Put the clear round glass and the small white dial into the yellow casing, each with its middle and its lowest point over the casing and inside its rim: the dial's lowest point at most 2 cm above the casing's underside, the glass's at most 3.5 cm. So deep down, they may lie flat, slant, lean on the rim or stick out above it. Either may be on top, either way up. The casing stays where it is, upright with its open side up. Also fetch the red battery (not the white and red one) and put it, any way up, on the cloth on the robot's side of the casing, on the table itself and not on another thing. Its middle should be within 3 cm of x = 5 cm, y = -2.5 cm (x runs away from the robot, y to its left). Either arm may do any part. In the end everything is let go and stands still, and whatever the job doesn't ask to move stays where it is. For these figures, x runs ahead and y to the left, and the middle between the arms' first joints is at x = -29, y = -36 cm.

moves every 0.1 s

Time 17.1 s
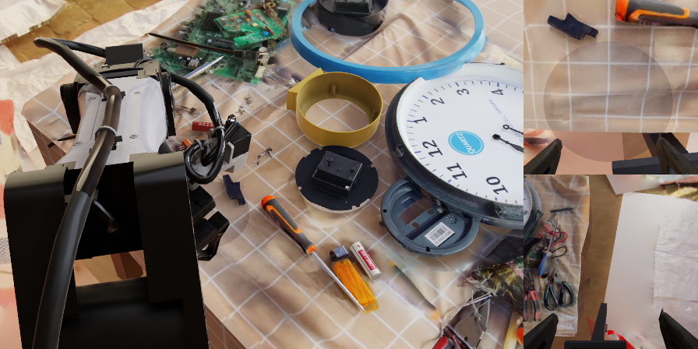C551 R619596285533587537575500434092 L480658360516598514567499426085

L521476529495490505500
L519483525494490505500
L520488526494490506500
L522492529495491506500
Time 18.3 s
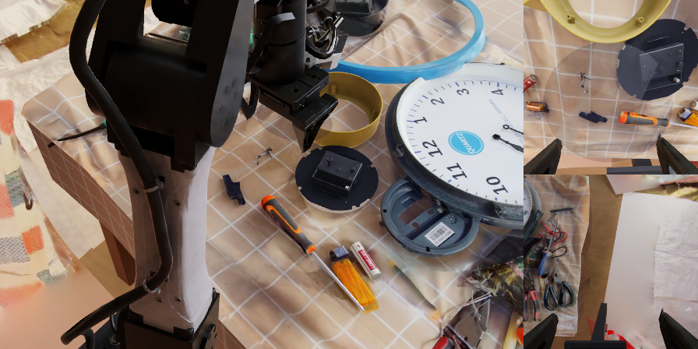C551 R619596285533587537575500434092 L506649389501600496575496434085

L527497533496495507500
L527497532496495507500
L526500531497495507500
L523503528497496506500
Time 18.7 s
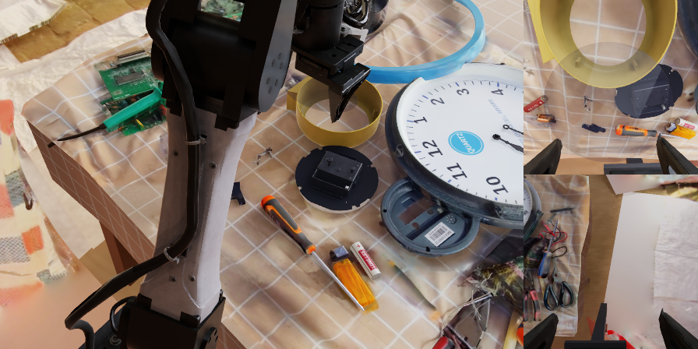C551 R619596285533587537575500434092 L517648401495599489577497437085

L519504524497496506500
L515504519498497505500
L510505512499498504500
L507508508500498503500
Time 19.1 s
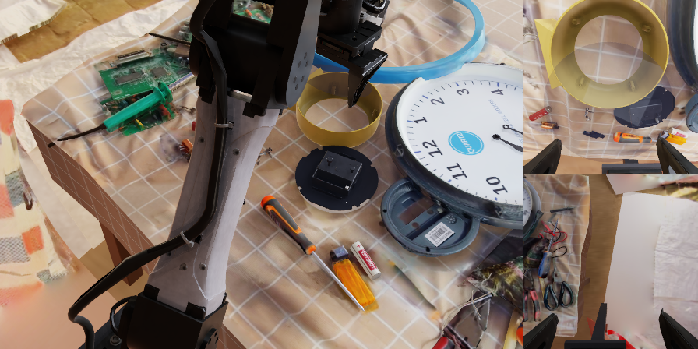C551 R619596285533587537575500434092 L522648407493599487579497438085

L505511506500499503500
L504513505499499503500
L504514504499499504500
L504513504499499503500
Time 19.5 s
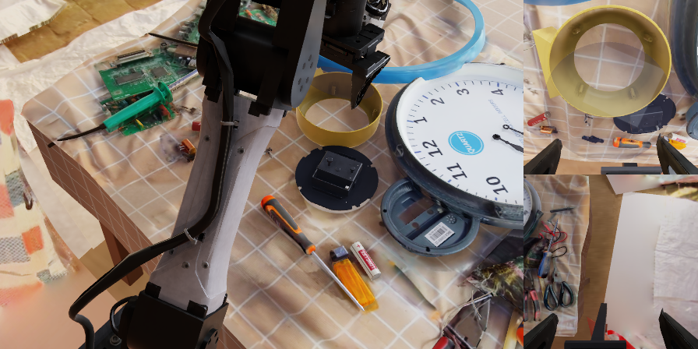C551 R619596285533587537575500434092 L523650408493599486579497439085

L504512504500500503500
L503511504
L503510503
L503509503
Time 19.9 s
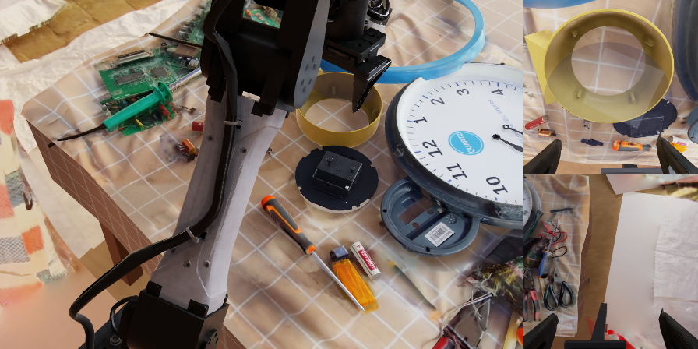C551 R619596285533587537575500434092 L523652408492599485579497439085

L502507503
L501506503
L501506502
L501506502
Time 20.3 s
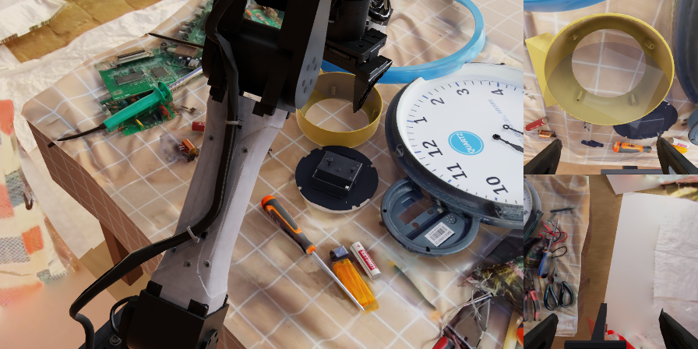C551 R619596285533587537575500434092 L524653409492599485579498439085

L501505501
L500503501
hold
hold
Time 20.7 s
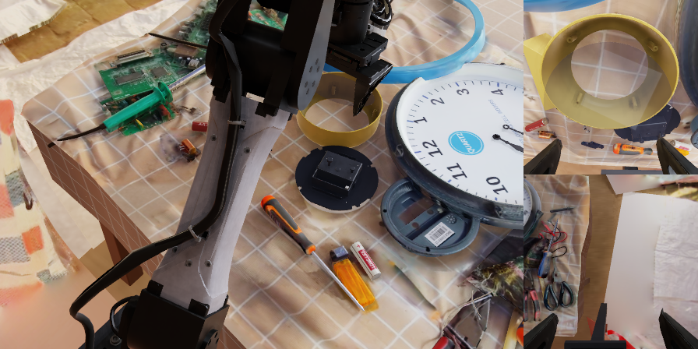C551 R619596285533587537575500434092 L524654409490598485579499439085

hold
hold
L501505501498500501500
L502509502497500502500
L502513501496500503500
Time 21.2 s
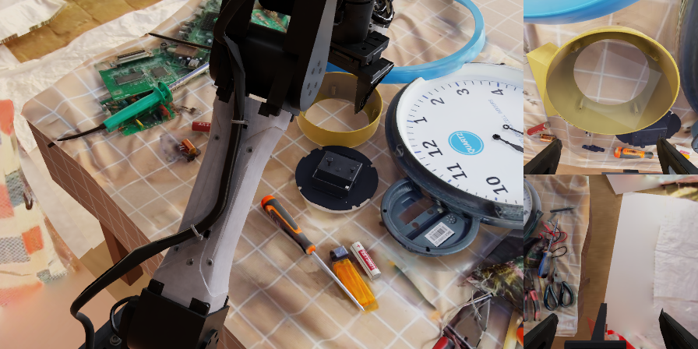C551 R619596285533587537575500434092 L524655411490599486579499439085

L501510497496500503500
L501507497497500502500
L500505499
L500507499498500502500
